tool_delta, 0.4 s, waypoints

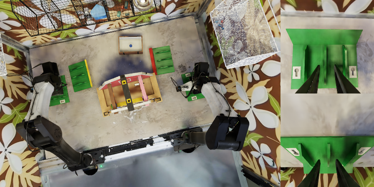R 339 841 117, 27 96 7, -22 -1 98, 36. L -517 841 94, -50 86 -10, -23 -2 97, 36. Camera 867, 0 100 8, 100 0 0

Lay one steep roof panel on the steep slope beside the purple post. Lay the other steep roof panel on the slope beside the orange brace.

R501500508501501499499 L498496508501499502499
